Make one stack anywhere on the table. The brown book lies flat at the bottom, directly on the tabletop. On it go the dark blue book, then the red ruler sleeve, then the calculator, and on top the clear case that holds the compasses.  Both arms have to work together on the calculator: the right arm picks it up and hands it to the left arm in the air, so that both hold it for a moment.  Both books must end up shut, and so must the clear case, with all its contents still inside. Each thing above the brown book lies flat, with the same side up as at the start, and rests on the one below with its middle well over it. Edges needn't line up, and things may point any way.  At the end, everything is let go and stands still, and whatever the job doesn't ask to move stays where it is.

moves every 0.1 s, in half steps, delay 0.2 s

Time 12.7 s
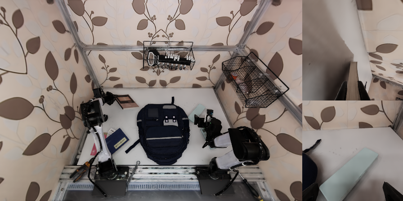C550 R592698378499531595600505500093 L424706433553548570529412538014

L489506537524494519490
L488510534521492519540
L488514531518492519540
L487524526509492527540
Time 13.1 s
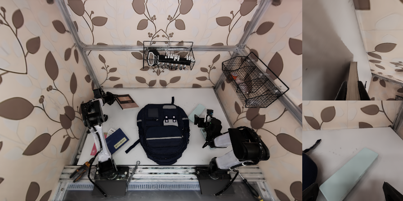C550 R592698378499531595600505500093 L424707434554546570529411536019

L487508526508496535540
L480508515495500555536
L468538492476500573517
L453548486465498582500
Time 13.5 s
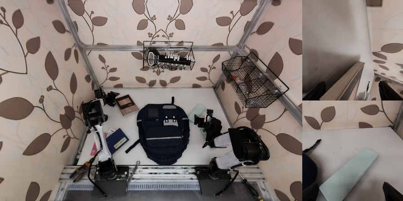C550 R592698378499531595600505500093 L426710434554551567532414540084

L445546482462498587500
L445534492471498579500
L447522509484502569500
L454500530503504551500
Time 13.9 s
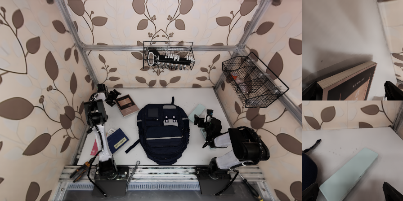C550 R592698378499531595600505500093 L425712431538575554554435553093

L453480547519502538500
L455476551526500528500
L461474559530500526500
L466474562531500525500
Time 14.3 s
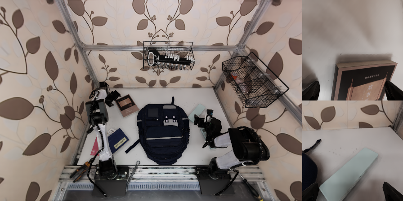C550 R592698378499531595600505500093 L423713427528586542564451559093

L464474561531500525500
L464474561531500525500
L464474561531500525500
L467474561531500522500
L473474560531500519500
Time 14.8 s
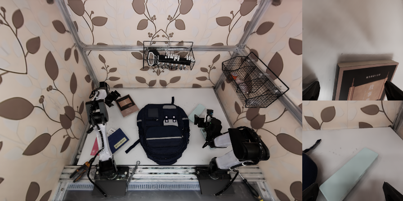C550 R592698378499531595600505500093 L422713427527587542565452559093

L481472556528500512500
L487472551527502508500
L491476544523502503500
L495476539520500503500
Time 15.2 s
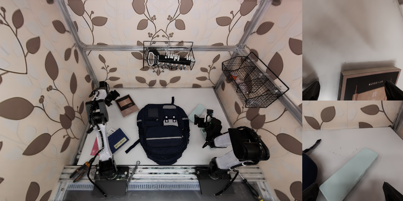C550 R592698378499531595600505500093 L419713429520587545569455557093

L498480532517500501500
L500482523513500500500
L500488513508500499500
L502494507
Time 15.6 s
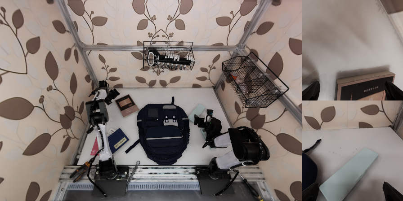C550 R592698378499531595600505500093 L418712433518584551570452553093

L504496501
L504498498
L502500497
L504500495
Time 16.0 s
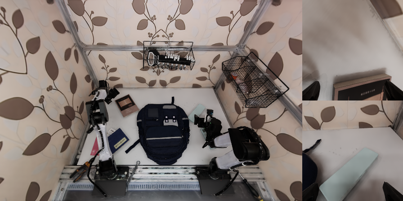C550 R592698378499531595600505500093 L418711435518582554570451552093

L502500497
L502500497
hold
hold
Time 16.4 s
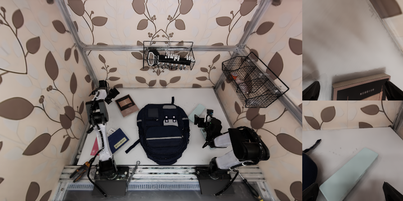C550 R592698378499531595600505500093 L418710435519582554570450551093

hold
L501500496
L503482480497504500500
L503464464496508499500
L513448442497522498500
L519424428501536498500
L526416409507558495488
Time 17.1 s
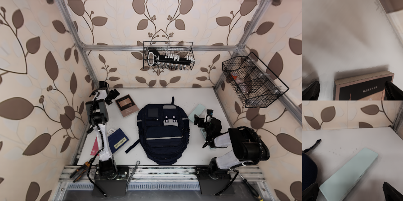C550 R592698378499531595600505500093 L419712432521584550570451552093

L534424392508574493488
L538442377505582491483
L542456370500584490489
L542460370499584489484
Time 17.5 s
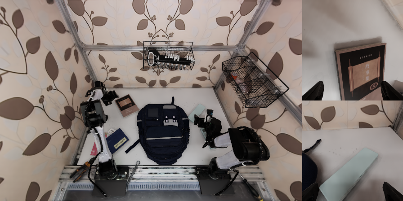C550 R592698378499531595600505500093 L422703419535583544579448534079

L543458368500582487490
L539458370503582487486
L537456373504582488491
L534466376507582488495
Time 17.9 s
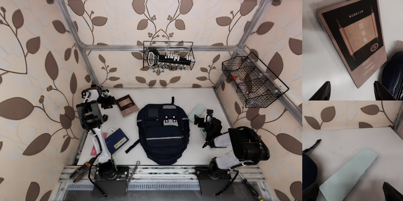C550 R592698378499531595600505500093 L426701405551582527583445509062

L532474380507580488500
L530486381504580488500
L528498377502580488500
L527506373497580490500
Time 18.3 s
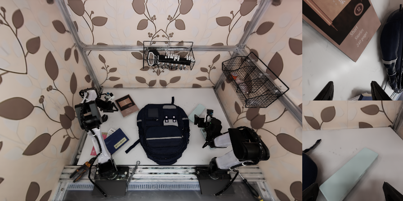C550 R592698378499531595600505500093 L430700388561579505577442473053

L526514370496580492500
L530512376491570493500
L536508383486558492500
L529492416488540493500
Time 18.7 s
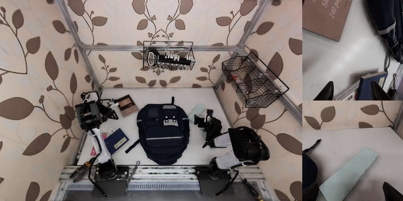C550 R592698378499531595600505500093 L434705373563576484560439449053

L518482442491526495500
L506474464494514498500
L505474468492510497500
L505474468492508497500
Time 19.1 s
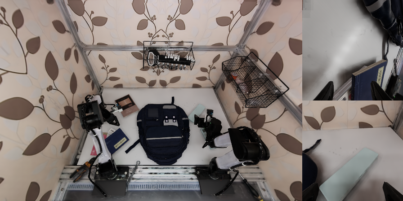C550 R592698378499531595600505500093 L437708364561574471549437440053

L505476468490506497500
L505478471490506497500
L505482478491504498500
L504490485494502498500
